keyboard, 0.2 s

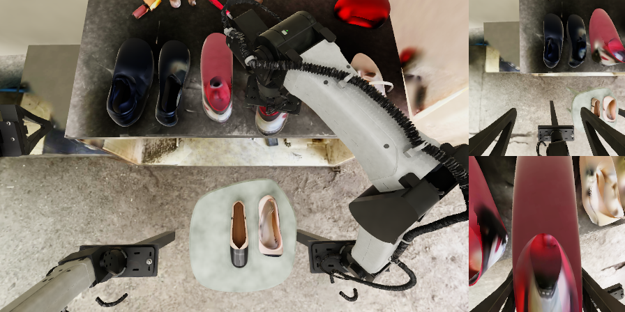R 99 477 247, 18 96 21, 96 -13 -23, 74. L -351 324 126, -1 89 46, 100 1 0, 94. Camera 638, 1 97 23, 100 -1 0

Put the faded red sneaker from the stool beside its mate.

R> a1 f13 w24 i3 q5 j2 x23
